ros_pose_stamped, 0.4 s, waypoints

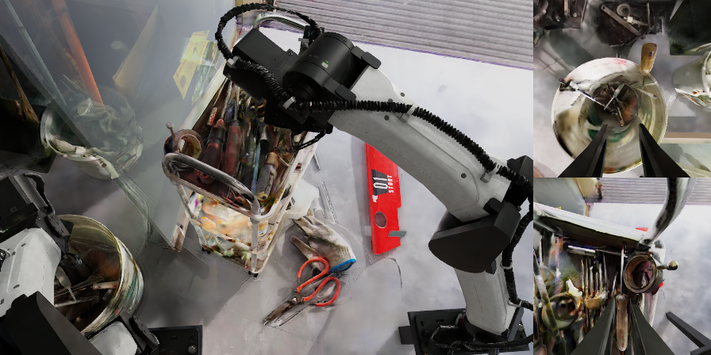R 358 5 519, 54 -18 -82, -25 -97 4, 20. L 183 490 334, 11 48 -87, 97 -23 0, 39. Camera 0 106 1044, 41 -6 -91, -6 -100 4
right_pose: {position: {x: 0.3581, y: 0.0050, z: 0.5195}, orientation: {x: 0.948, y: -0.112, z: 0.291, w: 0.058}}
right_gripper: {position: 0.0201}
left_pose: {position: {x: 0.1834, y: 0.4901, z: 0.3342}, orientation: {x: -0.758, y: -0.599, z: -0.200, w: 0.161}}
left_gripper: {position: 0.0388}

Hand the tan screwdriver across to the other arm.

right_pose: {position: {x: 0.3593, y: 0.0058, z: 0.5093}, orientation: {x: 0.949, y: -0.115, z: 0.285, w: 0.065}}
right_gripper: {position: 0.0029}
left_pose: {position: {x: 0.1674, y: 0.4191, z: 0.3992}, orientation: {x: -0.837, y: -0.479, z: -0.239, w: 0.114}}
left_gripper: {position: 0.0397}
